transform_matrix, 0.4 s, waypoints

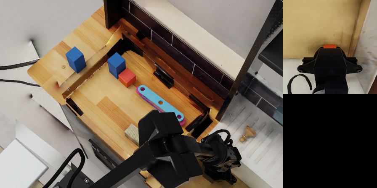R 290 -153 -83, 0 0 -100, 0 100 0, 28. Camera 28 -152 857, 30 25 -92, 64 -77 0
matrix: -1.000 -0.003 0.001 0.290 -0.003 1.000 0.003 -0.153 -0.001 0.003 -1.000 -0.083; gripper: 0.028

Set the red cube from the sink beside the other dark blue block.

matrix: -0.981 -0.195 0.001 0.276 -0.195 0.981 0.004 -0.155 -0.002 0.004 -1.000 -0.014; gripper: 0.018
